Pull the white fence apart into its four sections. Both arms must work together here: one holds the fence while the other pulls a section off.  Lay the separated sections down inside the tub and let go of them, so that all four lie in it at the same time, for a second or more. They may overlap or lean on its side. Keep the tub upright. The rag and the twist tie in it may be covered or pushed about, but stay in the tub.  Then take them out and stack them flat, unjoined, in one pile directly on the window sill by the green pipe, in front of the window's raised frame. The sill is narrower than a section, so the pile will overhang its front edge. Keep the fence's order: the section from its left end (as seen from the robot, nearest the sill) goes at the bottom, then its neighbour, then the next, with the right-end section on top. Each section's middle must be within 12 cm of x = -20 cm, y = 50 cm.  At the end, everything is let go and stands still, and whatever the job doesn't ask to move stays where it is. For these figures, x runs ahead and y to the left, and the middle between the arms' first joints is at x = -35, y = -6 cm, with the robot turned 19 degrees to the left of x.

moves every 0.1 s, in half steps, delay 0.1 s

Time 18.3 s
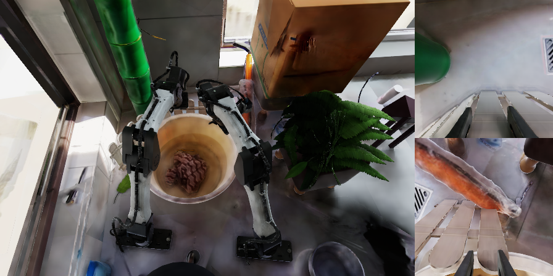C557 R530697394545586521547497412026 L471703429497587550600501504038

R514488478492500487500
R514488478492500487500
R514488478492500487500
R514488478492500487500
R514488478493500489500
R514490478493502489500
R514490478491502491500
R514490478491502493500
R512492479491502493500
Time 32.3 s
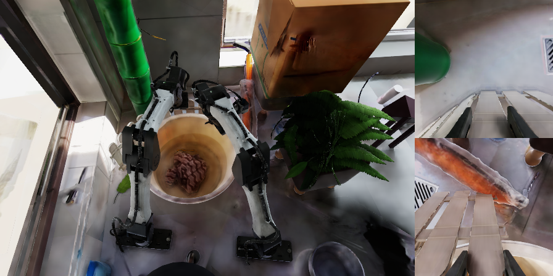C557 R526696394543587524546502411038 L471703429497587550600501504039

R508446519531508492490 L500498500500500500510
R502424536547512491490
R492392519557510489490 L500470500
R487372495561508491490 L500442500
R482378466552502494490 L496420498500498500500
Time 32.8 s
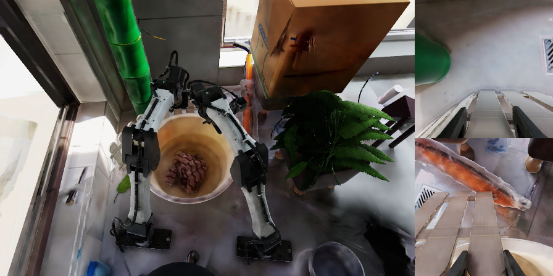C557 R524691395548581533544509411038 L471700429497586551600501504049

R480390448544498499490 L491428491496494502500
R482410444536496502490 L486458479486492504500
R476430444530492501490 L472494467483482506500
R468440445528488503490 L457514457483472506500
R464442446527484503490 L448520450487466508500
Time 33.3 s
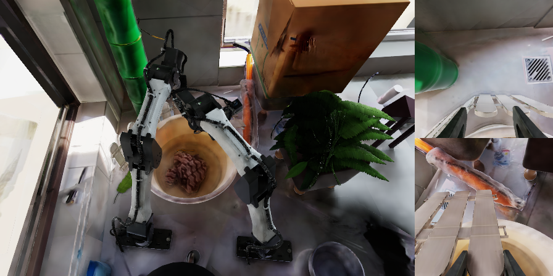C557 R518676383548573549551522417038 L471681431497582558600498507049

R461446444523480505490 L442508446495462507500
R461446442521478508490 L436486447505458506500
R463452444519478506490 L437472457513458505500
R461466440511472507490 L432474465519454504500
R459480438503468506490 L428488468519450506500
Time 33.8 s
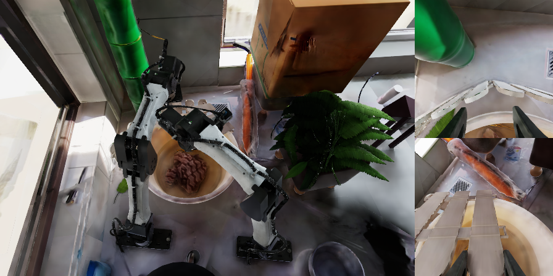C557 R508670369539570560565526428038 L463685421484585551597503526049

R475486459501476506490 L443494478515460504500
R475510473491478505490 L444498486515462504500
R475536479478476504490 L442502488515462504500
R472562485468472504490 L436516483513462505500
R469576495462472506490 L436518485513464505500
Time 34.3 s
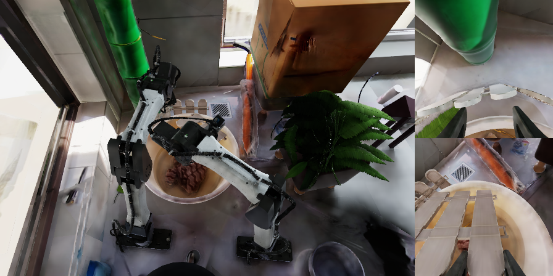C557 R503672360533573559576517437038 L454687416472582550589503546049

R463576508465474512490 L453508493513474505500
R462578520467476514490 L472494497511482505500
R461578527471480513490 L484486500510488503500
R457580529473480511490 L486484498508490503500
R459580527483486512505 L487486495506492503500
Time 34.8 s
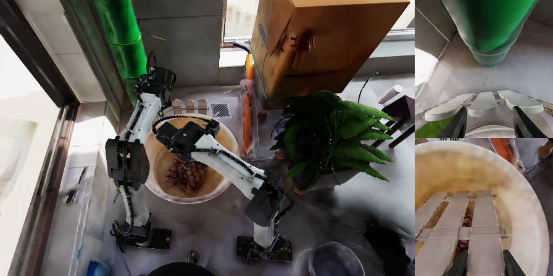C557 R502686358530585543584499445038 L448690416466580549583502555049

R466580524492490515500 L487486493504494504500
R465578508488494521500 L487488493504494504500
R456574499485498530500 L487488493504494504500
R449572492480500536500 L487488493504494504500
R446578486474500539500 L487488493504494504500
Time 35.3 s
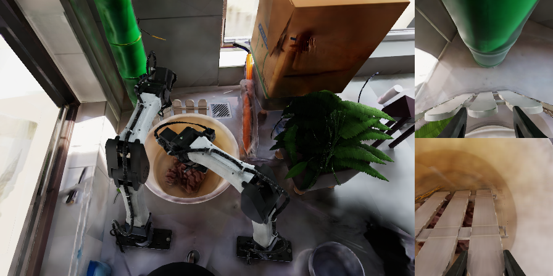C557 R500699356528590533586492450038 L448690416466580549583502555049

R451594475464500540500 L487488493504494504500
R454604469458500539500 L489490493504494504500
R460612468458500537500 L491494495502496504500
R464616468459500533500 L494500499
R469614473469498526500 L496504500
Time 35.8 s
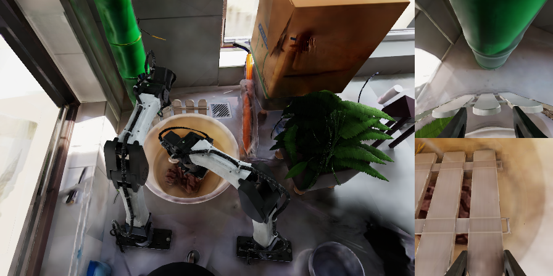C557 R495713352514597518586497449039 L447688415464578550582502557049

R469608479480498520500 L498504500
R471592489488500517500 L498504498
R471582495492500517500 L498504500
R472562497494500517500 L498506500
R473544497496500517500 L498504500
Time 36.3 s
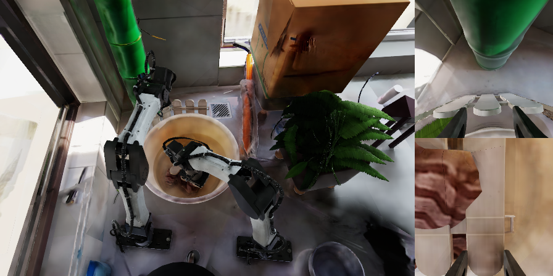C557 R494728348511599509586495449038 L447688415463578550582502557049

R476530499496500515500 L498504498
R478524500496500515500 L498504498
R480522500496500515514 L498506498
R480522500496500515508 L498506498
R478522500496500515500 L498504498
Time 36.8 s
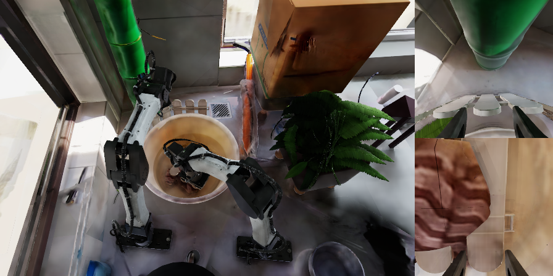C557 R493730348510599508586495450045 L447688415463578550582502557049

R478520502498500514500 L498504500
R478518504500500514500
R481516506500500514500
R481516506500500514500
R481490506500500514500
R479462506500500514500
R481434512501498512504
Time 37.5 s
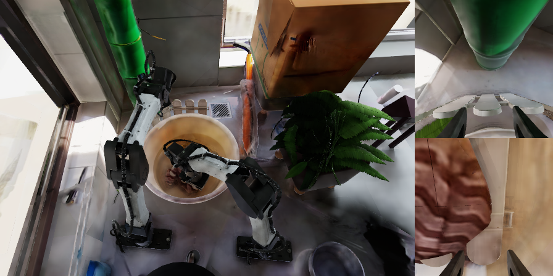C557 R494730347510599506586494450046 L447688415463578550582502557049

R480410522503498512500
R487410524505498511500
R502416536507494507500
R516422549508492503500
R519422564510490501500
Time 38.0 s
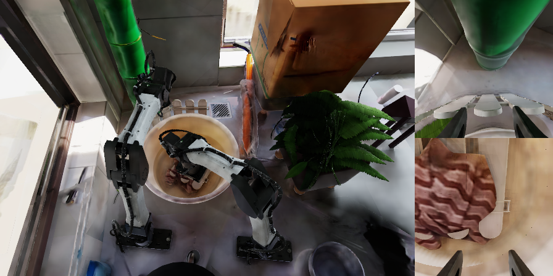C557 R491716350509599507587496451050 L447688415463578550582502557049

R522426572514488498500
R524436574514486496500
R526448571513484492500
R529450575515484492500
R529450581517482494500
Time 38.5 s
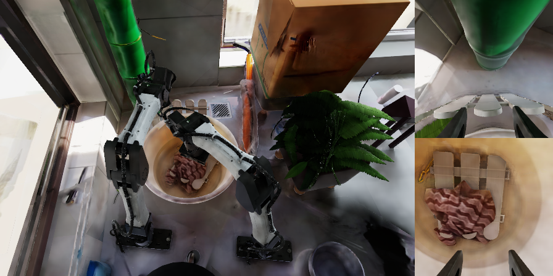C557 R495701362510598514589497455050 L447688415463578550582502557049

R532450583520482496500
R530454591524480495500
R527458596526478497500
R521462600528476497500
R514466609530476499500
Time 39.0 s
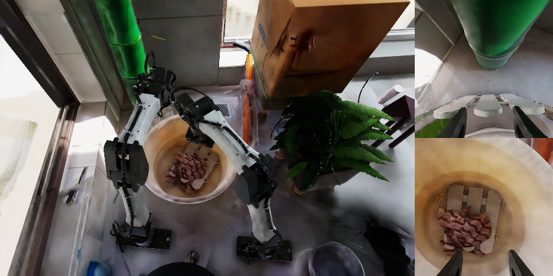C557 R502691375512596525593498464050 L447688415463578550582502557049

R507468616534476500500
R500470621536476500500
R490472628540476501500
R481470637543476503500
R478470641545476505500
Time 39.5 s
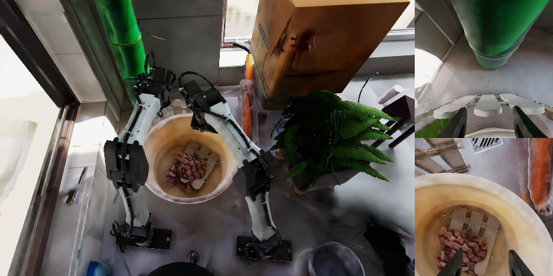C557 R505687389512592537597497476050 L447688415463578550582502557049

R474472644547476505500
R474474644549476505500
R472472640549478507500
R469476638549480507500
R470476630547482509500
